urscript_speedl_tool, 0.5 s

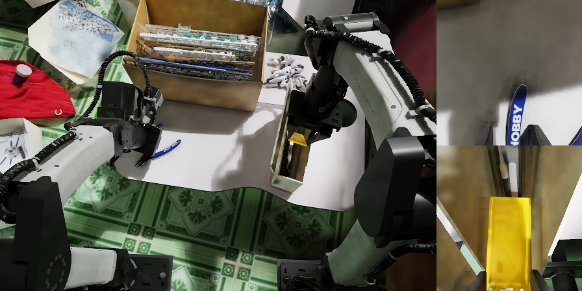R 157 608 225, -17 94 -31, 95 7 -30, 38. L -185 713 269, 13 93 33, 93 0 -36, 33. Camera 729, -2 95 32, 100 2 0

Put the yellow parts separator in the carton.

speedl(in_tool([0.001, 0.001, 0.000, 0.00, 0.00, 0.00]), a=5) # right
rq_move(118) # right
speedl(in_tool([0.000, -0.002, 0.001, 0.01, 0.00, 0.00]), a=5) # left
rq_move(255) # left
